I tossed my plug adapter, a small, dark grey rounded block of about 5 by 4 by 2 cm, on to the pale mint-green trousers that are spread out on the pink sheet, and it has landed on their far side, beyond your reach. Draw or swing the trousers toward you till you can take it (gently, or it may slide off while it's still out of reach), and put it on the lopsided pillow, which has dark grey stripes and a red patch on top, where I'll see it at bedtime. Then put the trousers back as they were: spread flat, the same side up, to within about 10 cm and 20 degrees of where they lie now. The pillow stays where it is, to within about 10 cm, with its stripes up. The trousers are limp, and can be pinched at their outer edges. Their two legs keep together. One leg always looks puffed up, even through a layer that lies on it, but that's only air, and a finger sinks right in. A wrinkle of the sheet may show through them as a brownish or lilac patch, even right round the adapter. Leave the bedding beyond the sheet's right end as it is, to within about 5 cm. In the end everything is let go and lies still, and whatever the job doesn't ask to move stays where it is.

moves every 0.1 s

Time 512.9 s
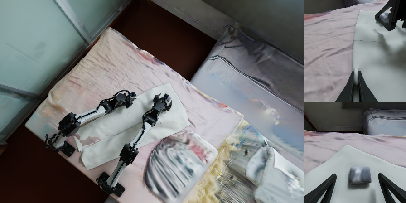C580 R523791307544550574585501448094 L467795308568563537548500412009

R507515500
R506510499500501500495
R506507499500501500495
R505506498500501500490
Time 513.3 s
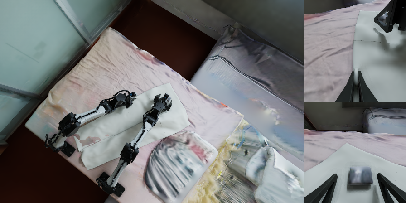C580 R523793307544550574585501448088 L467795308568563537548500412009

R505505498500501500490
R505506498500501500490
R505506498500501500490
R505505498500501500490
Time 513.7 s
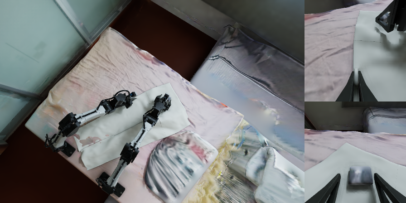C580 R524794307544551574585501448073 L467795308568563537548500412009

R505503498500501500490
R504500499501501500490
R502497500501500500490
R500497501501500500490
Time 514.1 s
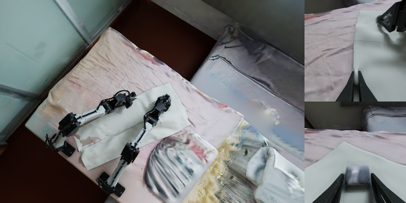C580 R525795306545551573585501447059 L467795308568563537548500412009

R499498501501500500490
R499498501500500500490
R499498501500500500490
R499498501500500500490
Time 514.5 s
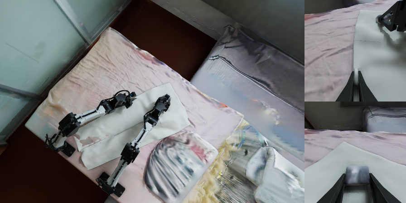C580 R525794306545551574585501447052 L467795308568563537548500412009

R499499501500500500495
R499500501500500500495
R499500501500500500495
R499500501500500500505
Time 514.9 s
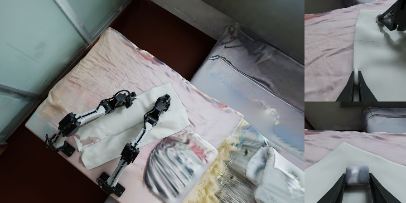C580 R525794307545550574585502447052 L467795308568563537548500412009

hold
hold
R499502500
R499502499
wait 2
R499495498
R499489497
R499480490
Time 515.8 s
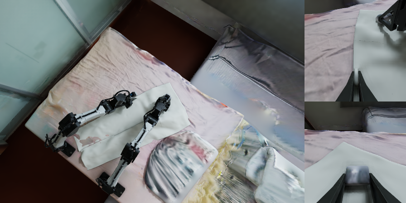C580 R525794306545551573585502447052 L467795308568563537548500412009

R499470484
R500454472500501500500
R505442464502502499500
R512432451504504497500
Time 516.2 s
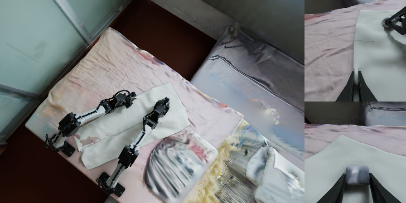C580 R523793297544558569584502445052 L467795308568563537548500412009

R517423445507504495500
R519424437509505493500
R519427433510506492500
R516438429509506492500
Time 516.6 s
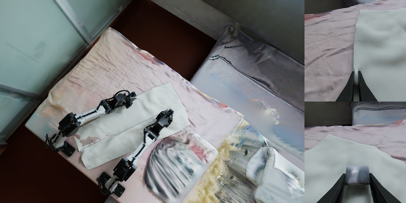C580 R529782273551559562577502436052 L467795308568563537548500412009

R514446428509506492500
R512454426508506492500
R512458424508506491500
R512460424508506491500
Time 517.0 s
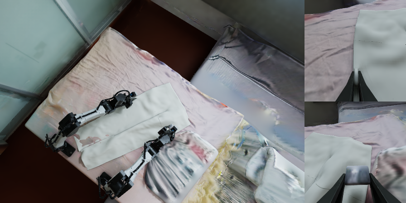C580 R533779245559560555567502426052 L467795308568563537548500412009

R512461424508506490500
R511464426507506490500
R510467427506505490500
R509474431506503490500
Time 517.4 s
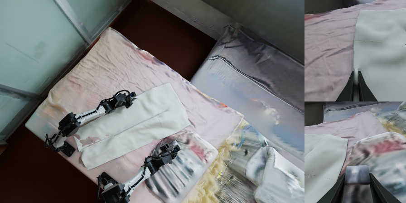C580 R537778217566559546556503417052 L467795308568563537548500412009

R508480434505502490500
R506487441504500490500
R505491448504498490500
R504493460504495489500
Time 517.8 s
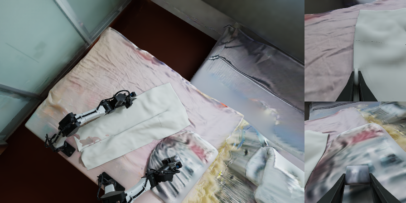C580 R540783193570559540547504412052 L467795308568563537548500412009

R504495469504494489500
R504496481503493489500
R503501488502493490500
R500506496501492492500
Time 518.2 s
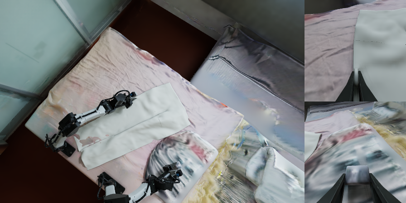C580 R542786184573555540546504411052 L467795308568563537548500412009

R498506500501493494500
R498501504501493494500
R496502503501494495500
R495502503501494496500
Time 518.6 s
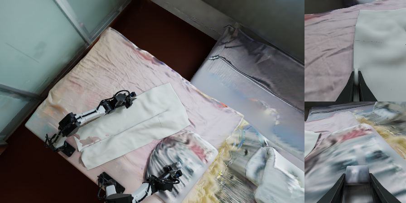C580 R543787183574552542548503412052 L467795308568563537548500412009

R494502503501495497500
R494501503500495498500
R494501503500495498500
R494501503500495498500
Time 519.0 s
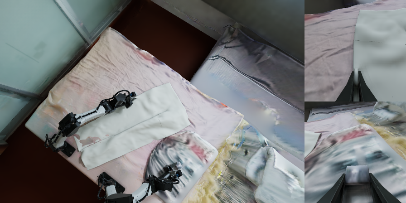C580 R543787183575551542548503412052 L467795308568563537548500412009

R494501503500495498500
R494501503500496499500
R495501502500497500500
R496501502
